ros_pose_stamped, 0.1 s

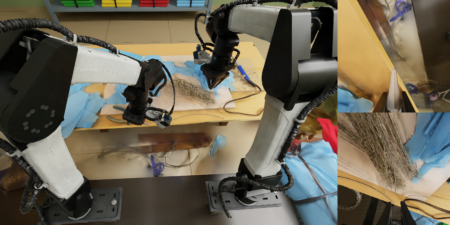R 351 -194 90, -4 0 -100, 50 -87 -2, 12. L 262 84 16, 8 13 -99, -93 37 -2, 18. Camera -82 12 548, 57 -7 -82, -7 -100 3
right_pose: {position: {x: 0.3512, y: -0.1937, z: 0.0901}, orientation: {x: -0.966, y: -0.258, z: 0.017, w: 0.004}}
right_gripper: {position: 0.0125}
left_pose: {position: {x: 0.2616, y: 0.0835, z: 0.0156}, orientation: {x: -0.560, y: 0.825, z: 0.032, w: 0.069}}
left_gripper: {position: 0.0184}

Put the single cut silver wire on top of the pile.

right_pose: {position: {x: 0.3479, y: -0.1935, z: 0.1181}, orientation: {x: -0.966, y: -0.258, z: 0.004, w: 0.000}}
right_gripper: {position: 0.0122}
left_pose: {position: {x: 0.2624, y: 0.0826, z: 0.0137}, orientation: {x: -0.559, y: 0.826, z: 0.030, w: 0.067}}
left_gripper: {position: 0.0000}
